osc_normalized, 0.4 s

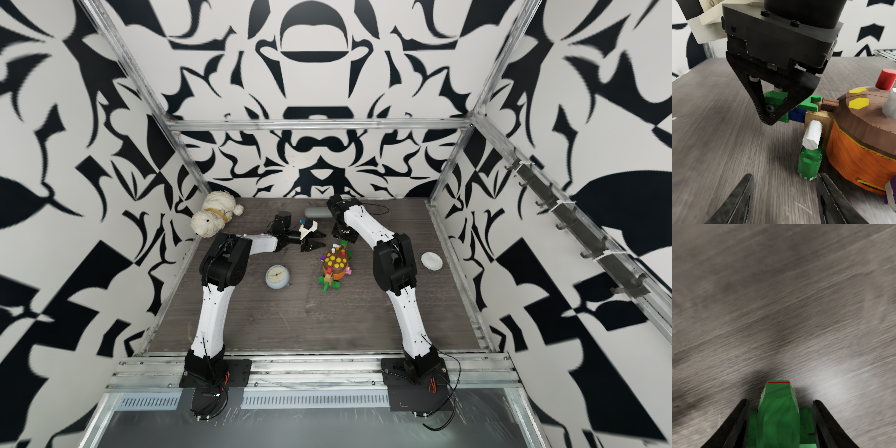R 462 -114 64, 22 -11 -97, -38 -92 2, 45. L 455 -11 60, -1 -98 -21, -100 1 0, 44. Camera -54 -57 801, 63 -1 -78, -1 -100 1

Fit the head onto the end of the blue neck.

[-0.049, 0.006, 0.144, 0.010, 0.012, 0.005, -0.01, 0.000, 0.000, 0.000, 0.000, 0.000, 0.000, 0.04]
